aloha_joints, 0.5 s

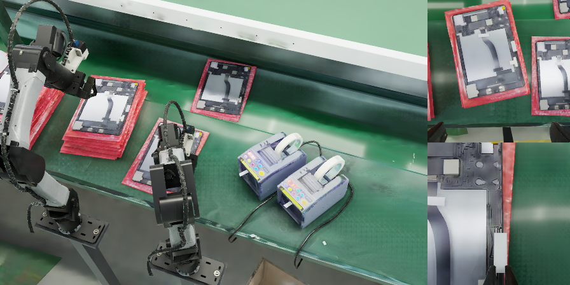R joints 29 84 39 -18 14 24, 297 -71 45, 51 0 -86, 3 -100 1, 10. L joints 12 78 99 -84 5 12, 281 232 308, 46 0 -89, -2 -100 -1, 93. Camera -379 -421 1203, 55 21 -81, 33 -94 -1
[0.204, 1.370, 1.732, -1.464, 0.094, 0.203, 1.00, 0.511, 1.458, 0.687, -0.319, 0.246, 0.418, 0.10]

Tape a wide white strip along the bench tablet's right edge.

[0.204, 1.370, 1.732, -1.464, 0.094, 0.203, 1.00, 0.511, 1.522, 0.674, -0.239, 0.246, 0.421, 0.07]
